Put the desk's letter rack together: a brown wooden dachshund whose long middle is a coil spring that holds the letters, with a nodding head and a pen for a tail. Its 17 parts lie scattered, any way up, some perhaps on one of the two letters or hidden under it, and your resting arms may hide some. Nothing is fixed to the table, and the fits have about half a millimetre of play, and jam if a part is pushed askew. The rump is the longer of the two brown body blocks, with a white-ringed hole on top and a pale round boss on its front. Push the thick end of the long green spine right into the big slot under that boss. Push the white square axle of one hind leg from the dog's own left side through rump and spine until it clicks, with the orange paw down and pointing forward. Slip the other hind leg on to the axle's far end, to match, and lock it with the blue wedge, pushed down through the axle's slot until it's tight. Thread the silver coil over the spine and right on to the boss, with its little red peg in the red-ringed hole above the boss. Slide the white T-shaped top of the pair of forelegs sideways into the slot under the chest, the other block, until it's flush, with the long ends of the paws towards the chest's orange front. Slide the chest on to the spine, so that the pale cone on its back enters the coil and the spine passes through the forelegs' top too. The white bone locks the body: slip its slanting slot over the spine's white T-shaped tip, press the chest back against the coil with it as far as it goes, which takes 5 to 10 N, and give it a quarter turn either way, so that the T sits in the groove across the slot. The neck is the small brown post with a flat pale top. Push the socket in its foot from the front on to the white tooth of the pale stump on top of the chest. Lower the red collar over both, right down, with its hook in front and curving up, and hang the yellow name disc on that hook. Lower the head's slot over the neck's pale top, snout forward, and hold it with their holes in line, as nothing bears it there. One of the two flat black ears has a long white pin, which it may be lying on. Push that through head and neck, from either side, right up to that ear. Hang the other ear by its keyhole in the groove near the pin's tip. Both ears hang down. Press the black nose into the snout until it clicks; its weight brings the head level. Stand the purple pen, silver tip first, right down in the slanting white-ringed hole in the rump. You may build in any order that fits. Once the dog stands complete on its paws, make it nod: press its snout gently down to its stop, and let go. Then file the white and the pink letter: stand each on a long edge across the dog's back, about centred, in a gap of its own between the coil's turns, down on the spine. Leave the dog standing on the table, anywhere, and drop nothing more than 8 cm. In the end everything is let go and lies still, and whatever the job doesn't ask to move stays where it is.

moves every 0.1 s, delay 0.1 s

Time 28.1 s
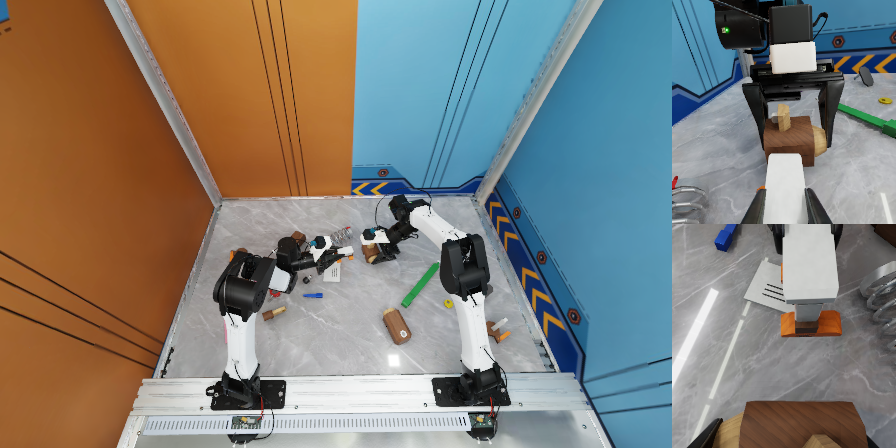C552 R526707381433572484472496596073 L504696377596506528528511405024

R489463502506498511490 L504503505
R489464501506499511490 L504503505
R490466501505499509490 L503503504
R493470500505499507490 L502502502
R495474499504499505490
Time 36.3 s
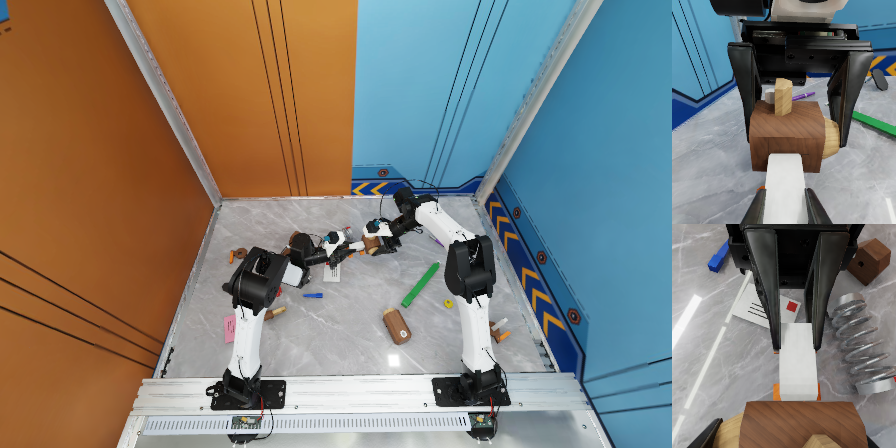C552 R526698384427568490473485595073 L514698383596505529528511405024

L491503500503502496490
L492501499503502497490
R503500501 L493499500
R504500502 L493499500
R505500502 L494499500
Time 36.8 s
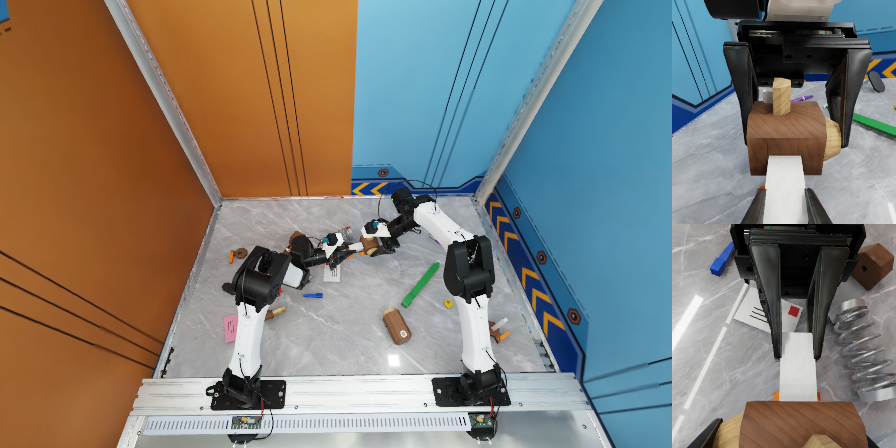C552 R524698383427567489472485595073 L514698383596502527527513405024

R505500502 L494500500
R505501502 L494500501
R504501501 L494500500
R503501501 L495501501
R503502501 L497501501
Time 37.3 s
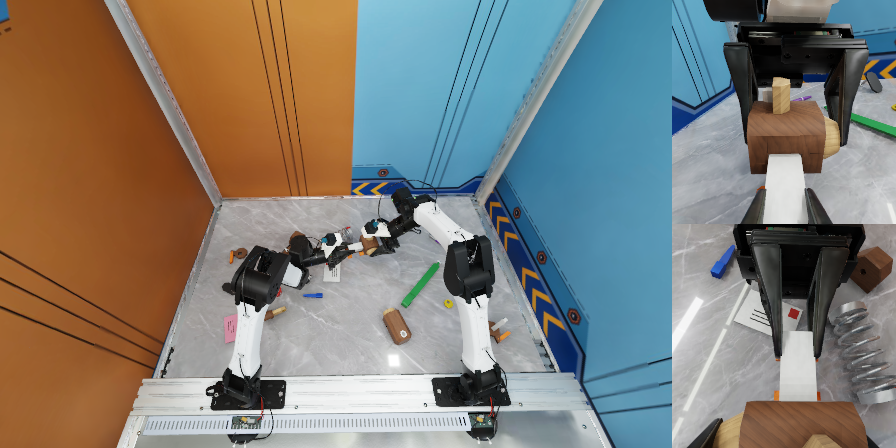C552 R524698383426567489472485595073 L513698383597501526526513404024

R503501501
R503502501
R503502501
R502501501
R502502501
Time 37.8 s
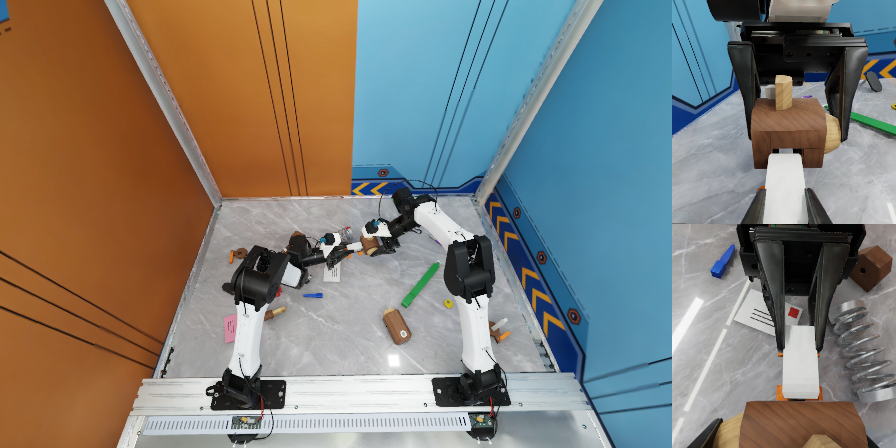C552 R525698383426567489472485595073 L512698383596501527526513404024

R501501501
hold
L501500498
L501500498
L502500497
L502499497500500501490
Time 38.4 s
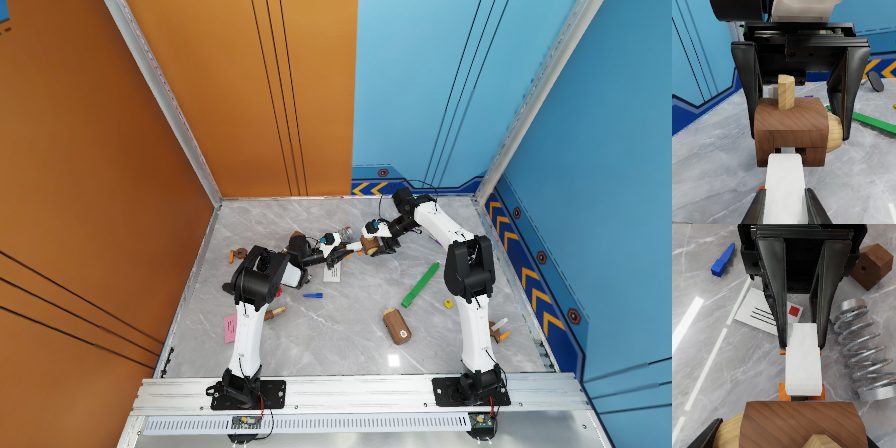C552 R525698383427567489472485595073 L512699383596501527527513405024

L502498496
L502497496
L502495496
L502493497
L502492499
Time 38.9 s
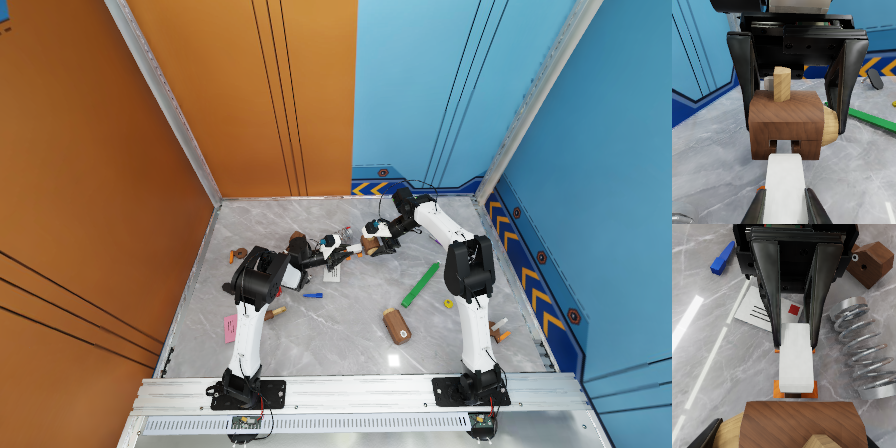C552 R525698383427568489472485595073 L512700382596502528527511404024

L501491499
L501491499
L502491499
L502491499
L501492499
L500494500
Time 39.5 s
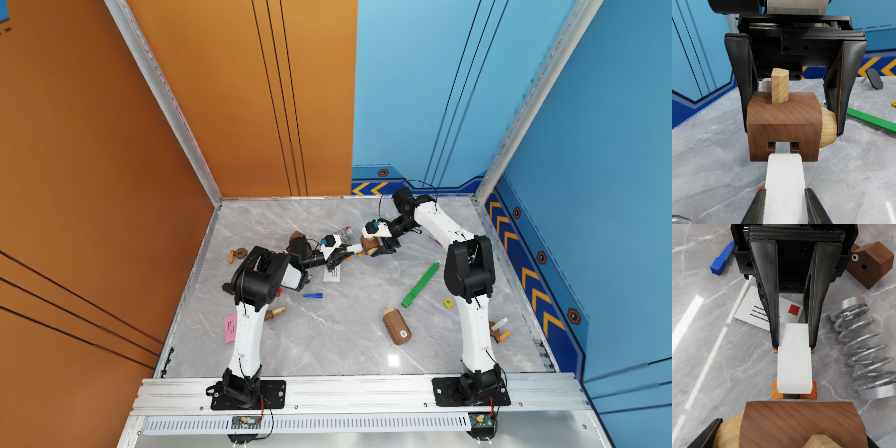C552 R525698383427568489472485595073 L512699382596502527527513405024

L500497500
hold
hold
hold
hold
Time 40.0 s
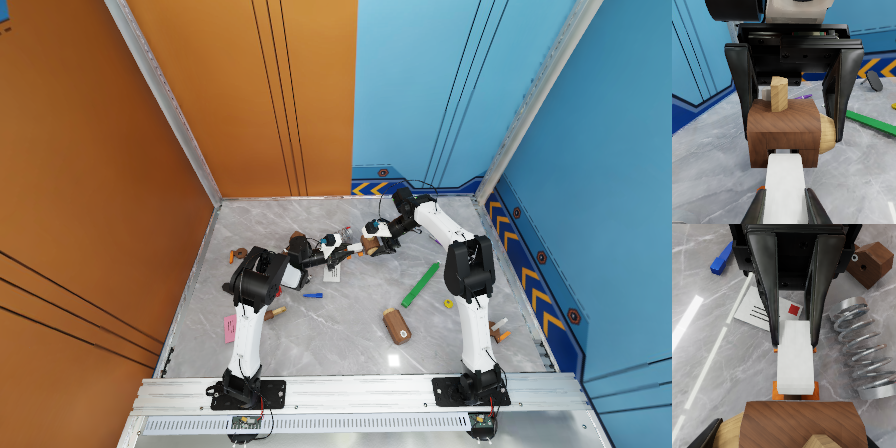C552 R525698383427568489472485595073 L513698382596502527527513405024

hold
L500501501
hold
L500501502
L500501502
L500501502
L500501502
L500501502
L500501502
L500501502
L500501502
L501501502
L501502501
L500502501
L499503500
L500503500
L500503500
L500503500
L500503500
L500502500
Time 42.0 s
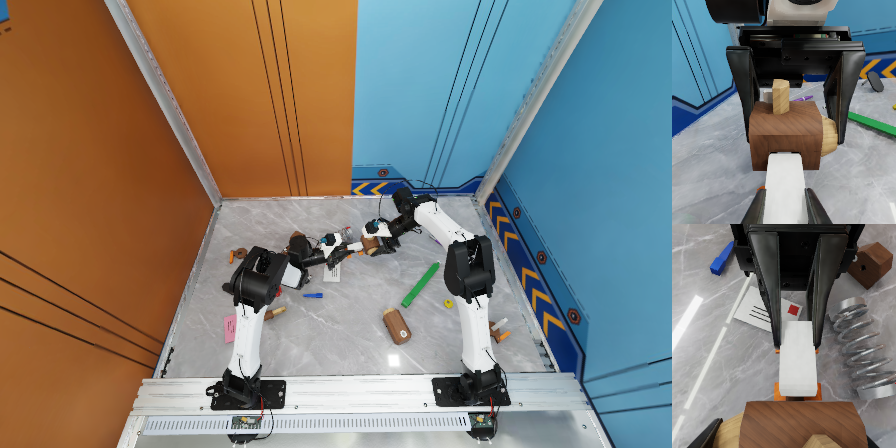C552 R525698383427568489472485595073 L513698382596502527527514405024

hold
L499501501
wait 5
L501500500
L502500500
L503500500
L503500500
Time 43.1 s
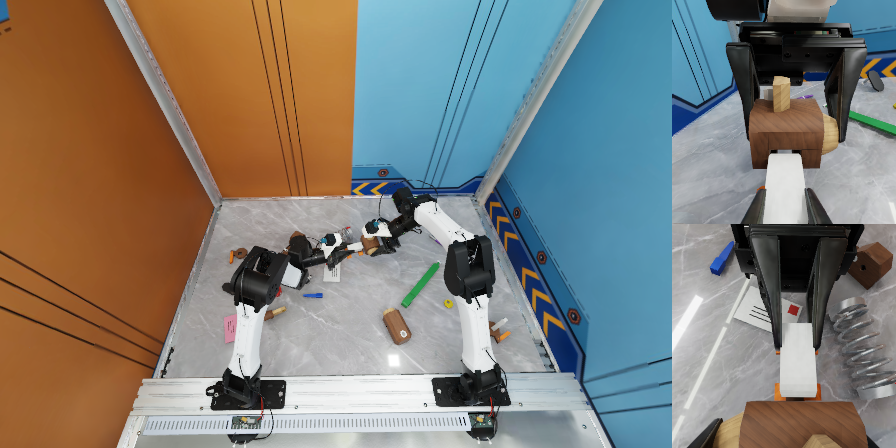C552 R525698383427568489472485595073 L513698383596502527527514405024

L502500500
L502500499
L503500499
L503500499
L503500500
L503500500
L503500500
L503501500
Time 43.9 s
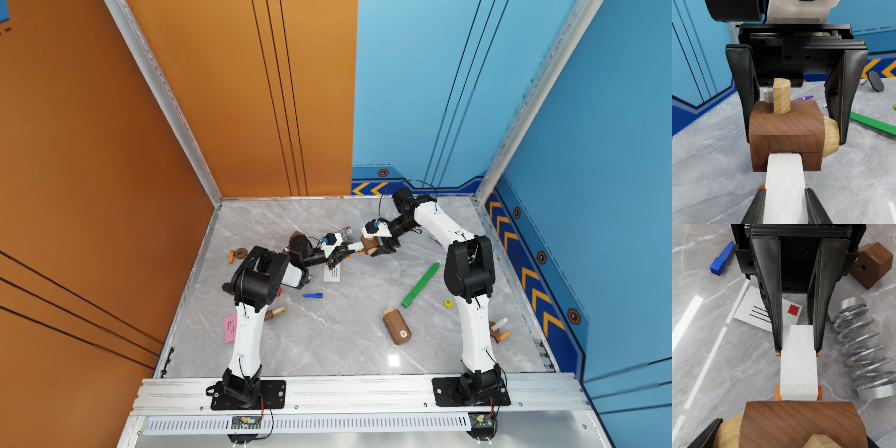C552 R525698383427568489472485595073 L513698383596502527527514405024

L503501500
L503501500
L502500500
L502500500
L504500501
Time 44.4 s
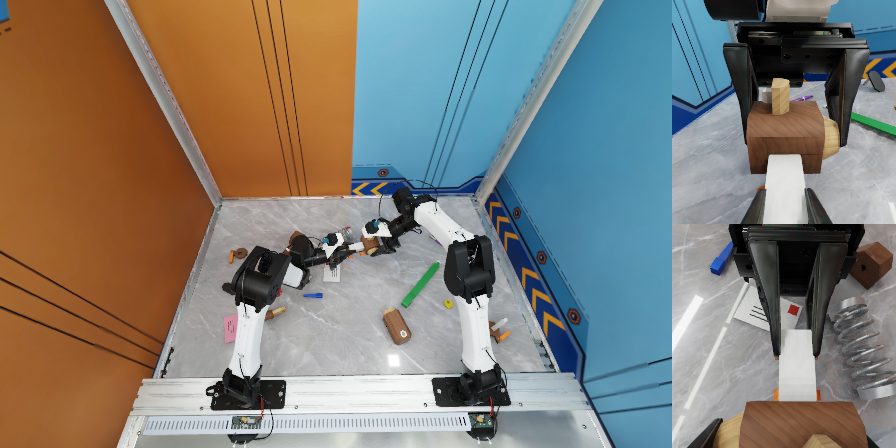C552 R525698383427568489472485595073 L514698383596502528527513405024

L506500502
L508499502
L509499502
L509499502
L509499502
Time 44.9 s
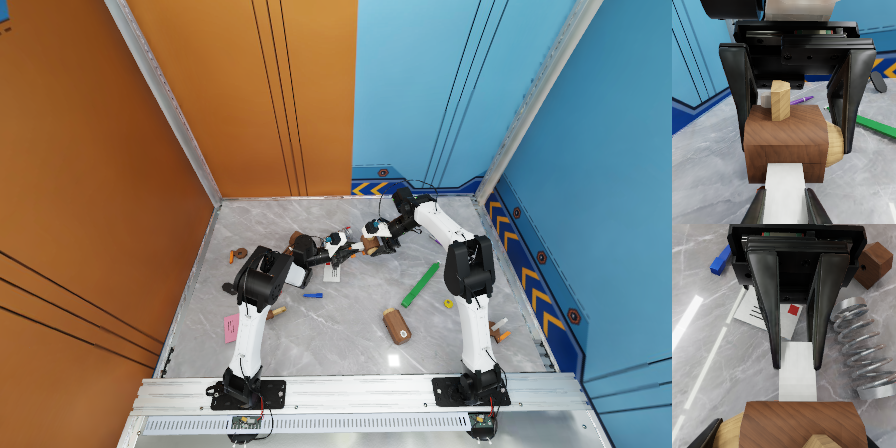C552 R525698383427568489472485595073 L517698384596502528527513405024

L506499502
L504500501
hold
hold
hold
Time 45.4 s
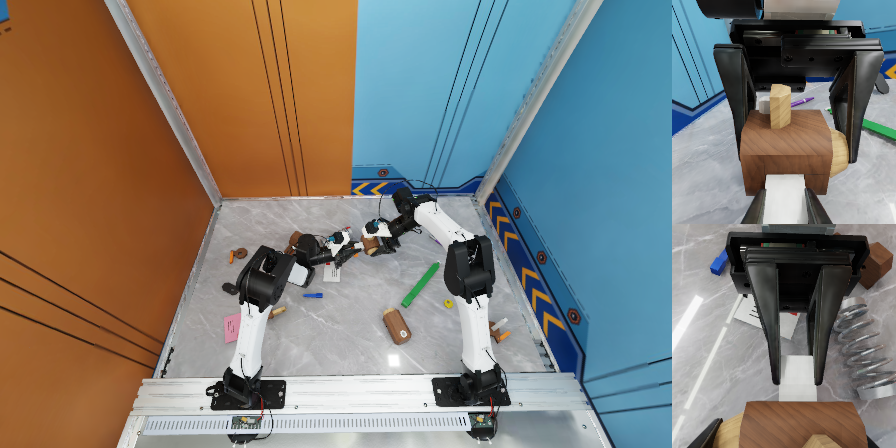C552 R525698383427568489472485595073 L519698384596502528527513405024

hold
L500500500500500499514
L500499500500500499513
L500499500500500499511
hold
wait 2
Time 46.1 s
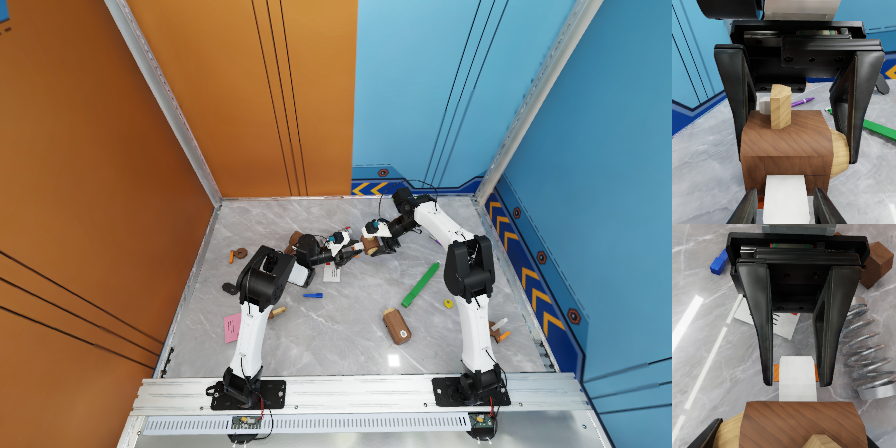C552 R525698383427568489472485595073 L519698384596502528527513405036

L493500499
L487500498500500501500
L483501496
L480502494
L481502497
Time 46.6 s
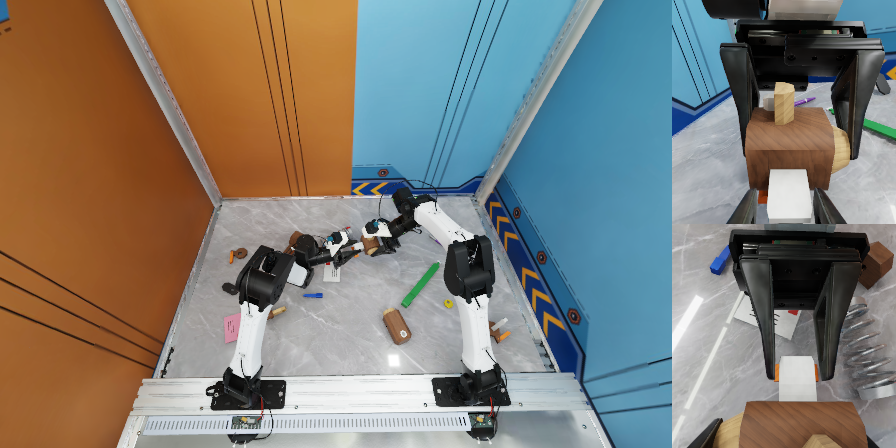C552 R525698383427568489472485595073 L516700384596502529528512405036

L484500501
L490497500503502500500
L493497499502502500500
L496498498
L497498497
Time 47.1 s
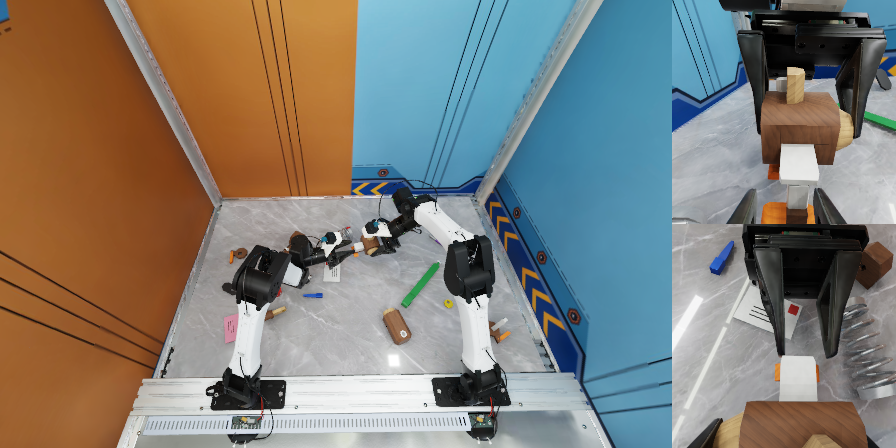C552 R525698384427568489472485595073 L513700385596502529529512405036

L497498498
L497498498
L497498498
L498499499
L499499499
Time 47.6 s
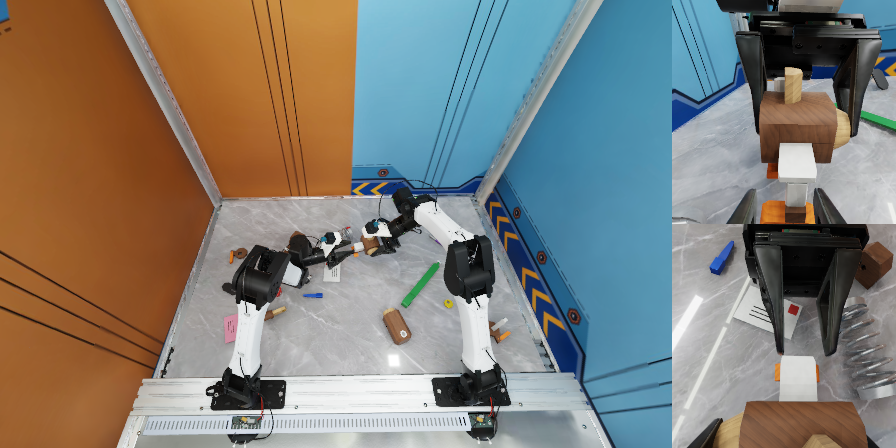C552 R525698384427568489472485595073 L512700385596502528527512405036

hold
hold
hold
hold
L500499500500499500478
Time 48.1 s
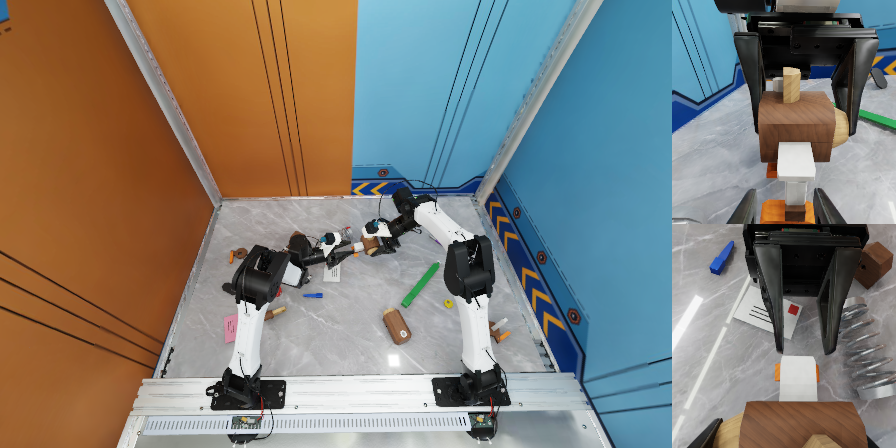C552 R525698384427568489472485595073 L512700385596502527527513405036

L500499500500500500478
L499499500500499500488
hold
hold
L500498500
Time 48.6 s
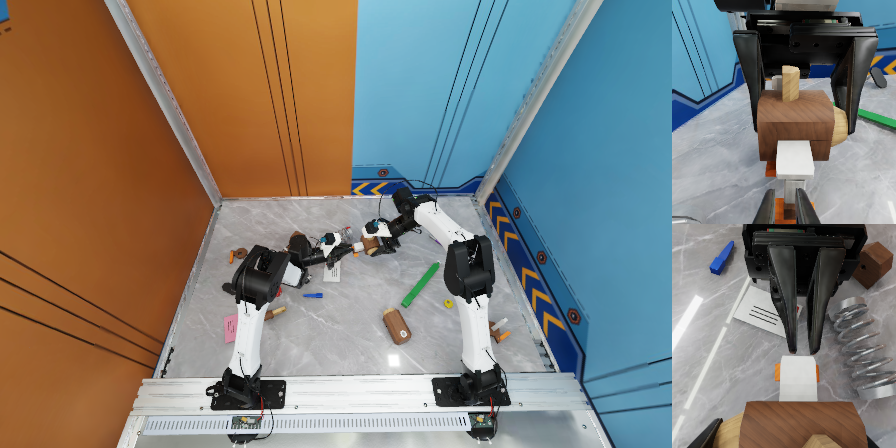C552 R525698384427568489472485595073 L512700384596502527527513405014

R497499498500499501490 L502497500501499501500
R495497496499499502490 L504496499
R495497497 L507496499501498502500
R496497497 L509498500500498502500
R496497498 L511501501
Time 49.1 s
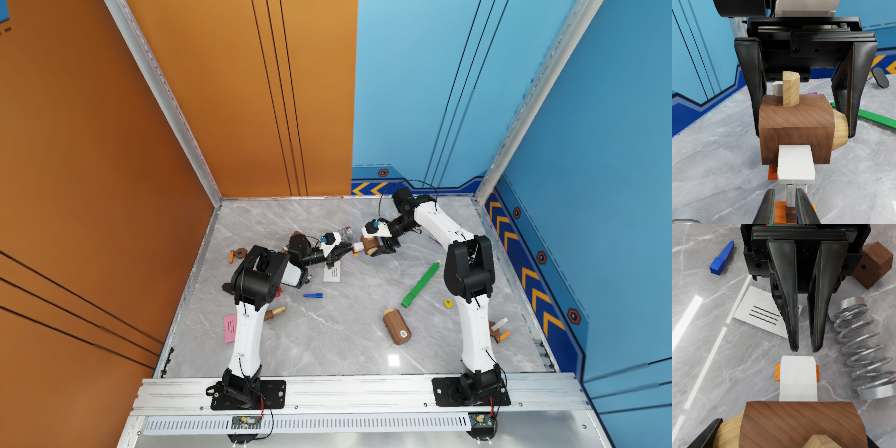C552 R525698384427568489472485595073 L512699385596502529528515405014

R496497498 L512503501
R497497498 L511503503
R497497498 L512501505
R496497498 L513500506
R497497498 L514501506
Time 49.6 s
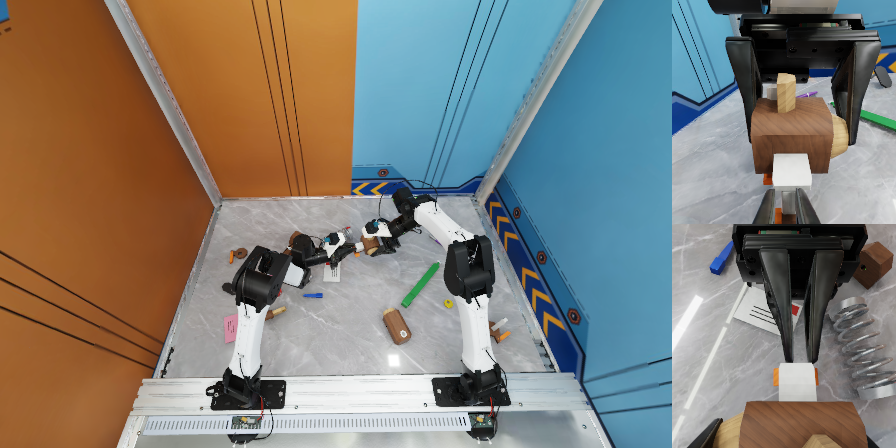C552 R525698384427567489472485595073 L515699384596503529528515405014

R497498498 L514503505
R497498498 L513505505
R498499498 L511507505
L508508505
L508510504497499501500
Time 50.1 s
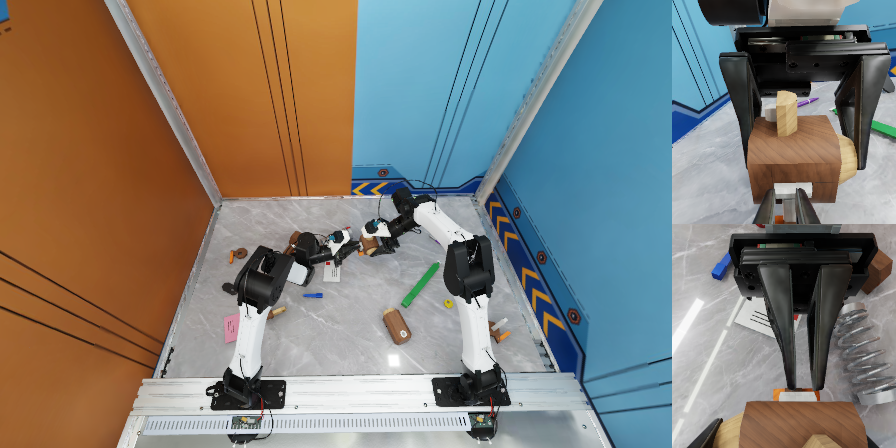C552 R524697383426566488472485595073 L519697385596502529528516406014

L508511504497499501500
L510510504
R500500500 L510510504
L509511504497500501500
L507511504497500501500
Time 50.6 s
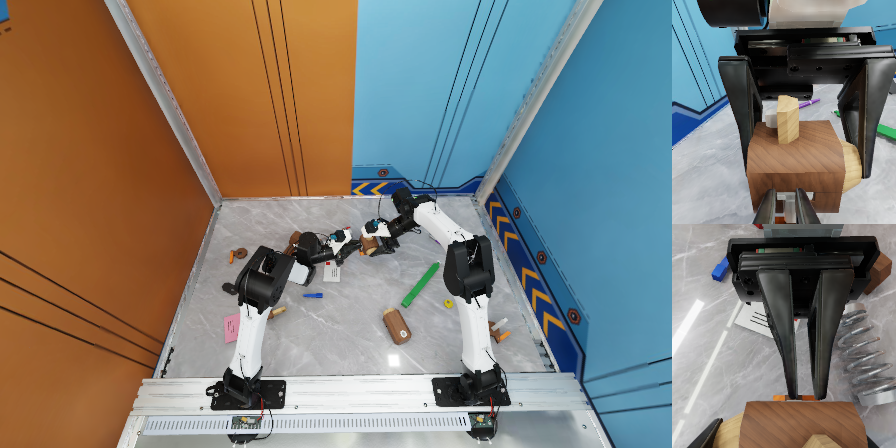C552 R524697383426566488472486595073 L519696386595502530529516406014

R502501500 L506512504497500501500
R504502501501500499490 L505512505497499501500
R504502501 L504512505497499501500
R505502501 L504512506497499501500
R505501502 L504512505497499501500
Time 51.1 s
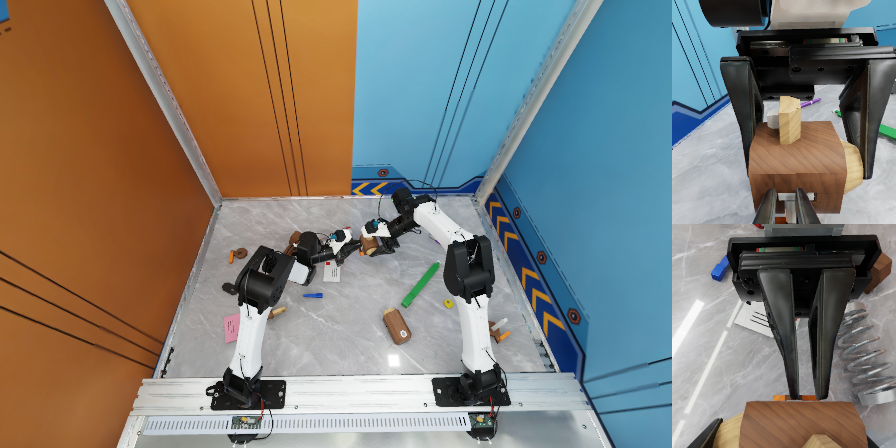C552 R524698383426566488473486595073 L519696386595503530529516406014

R504501502 L504512505497500501500
R504501502 L504512505497500501500
R504501501 L504512505497500501500
R503501501 L503512503497500501500
R502501500 L502509501
L502506499
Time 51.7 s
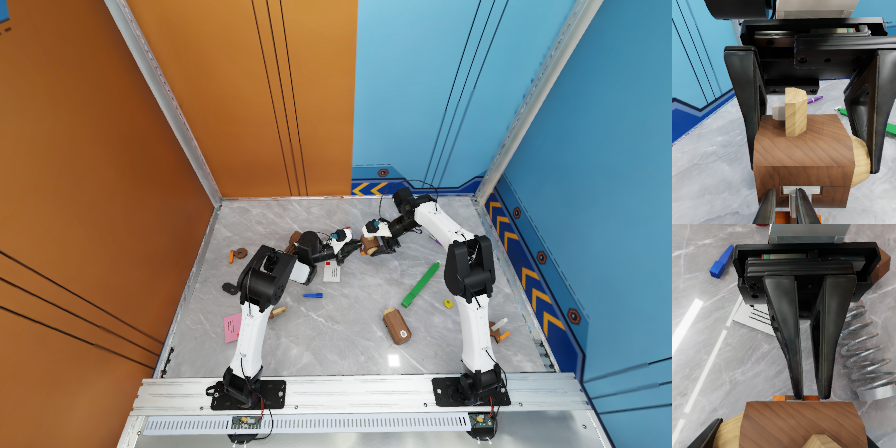C552 R525698384426566489473485595073 L520699387595504530530515406014

L502502499
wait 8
L497498500
L494498500
L486498498
L478498496
R499500500 L466494498498496502500
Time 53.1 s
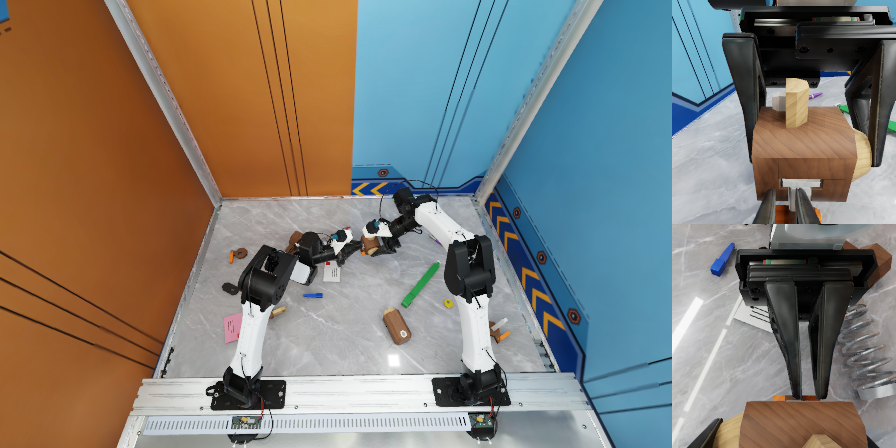C552 R525698384426567489473485595073 L520700387595505530529514405014

R498499499 L454487503496492503500
R490498491500497500490 L445474512493486505500
R482497483499495500490 L440466518491481507500
R468494468498490499490 L437471516486477510500
R459490455498487499490 L435483511482474512500
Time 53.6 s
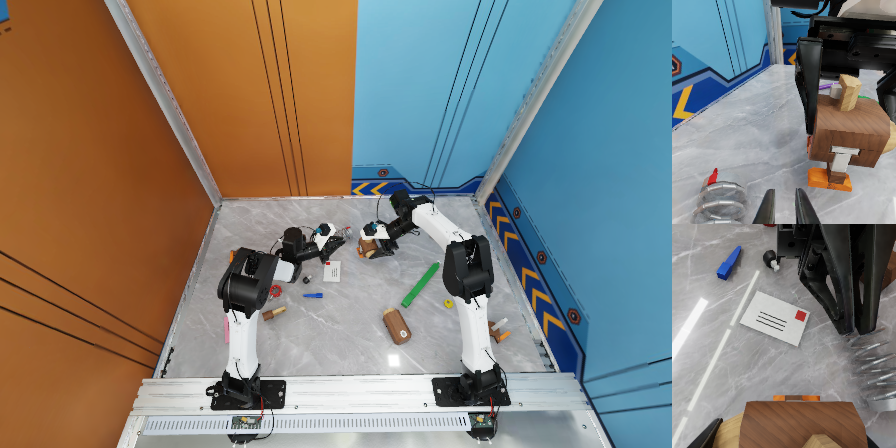C552 R521699379427567484468488594073 L501693392588514546546506411014

R456486445498485499490 L433496501478474514500
R457484439498484499490 L431504493475474515500
R462483439498484498490 L430508482474474515500
R465485438498485498490 L430510473474474516500
R469487436497484497490 L432512461474476516500
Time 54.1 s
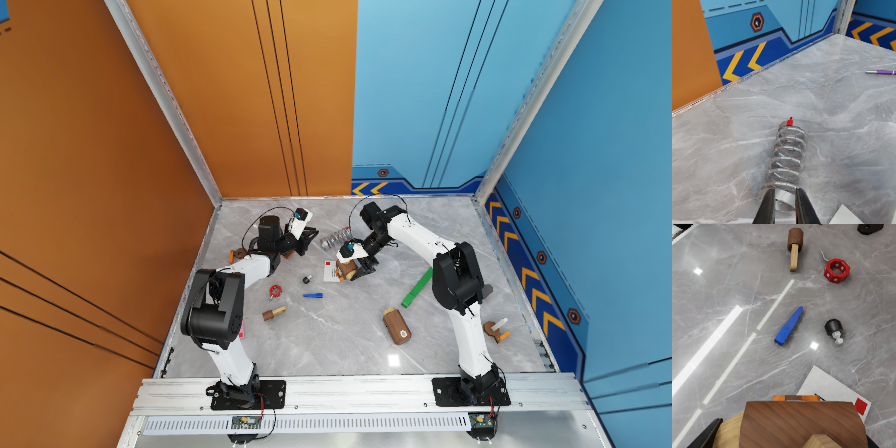C552 R502696354435567465446492584073 L477687391566539565572494431014

R471488435497484497490 L434514453474477517500
R470488436498483497490 L436516444474479517500
R470488436499483496490 L439517438474480516500
R470496441500484497490 L442518431474482516500
R470503448501484498490 L446518426474483516500
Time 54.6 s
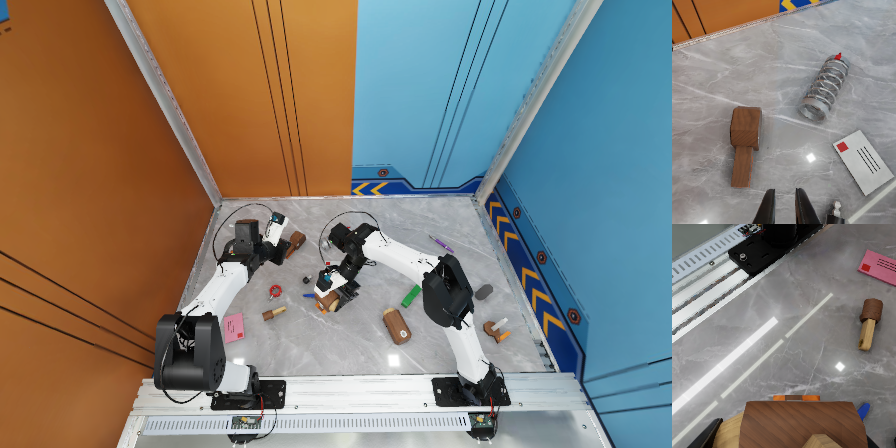C552 R488694325450568446426498567073 L455685375538566565589493454014

R480520472501491498490 L451518421474485515500
R489536493501497498490 L455517418474486514500
R496545506 L462517423476488513500
R500548511500502497490 L469516430479490511500
R499537511 L478515444483493508500
